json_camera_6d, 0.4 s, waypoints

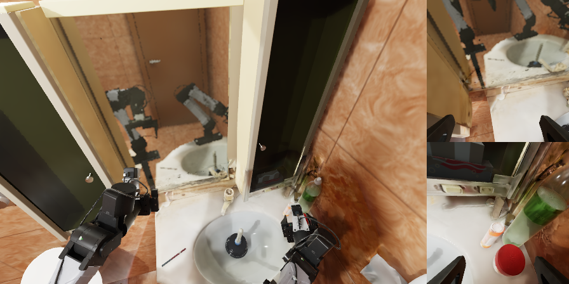R 326 295 760, 19 -35 92, 94 -21 -28, 75. L -240 168 652, -3 -21 98, 100 -2 2, 92. Camera 895, -1 -71 -71
{"right": {"position": [0.326, 0.295, 0.760], "rotation": [-0.289, -0.912, -0.291, 0.938, -0.209, -0.276], "gripper": 0.075}, "left": {"position": [-0.240, 0.168, 0.652], "rotation": [-0.013, -0.978, -0.208, 1.000, -0.018, 0.024], "gripper": 0.092}}

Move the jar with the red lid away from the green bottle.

{"right": {"position": [0.373, 0.355, 0.807], "rotation": [0.092, -0.955, -0.282, 0.980, 0.137, -0.146], "gripper": 0.075}, "left": {"position": [-0.240, 0.168, 0.652], "rotation": [-0.013, -0.978, -0.209, 1.000, -0.018, 0.024], "gripper": 0.092}}
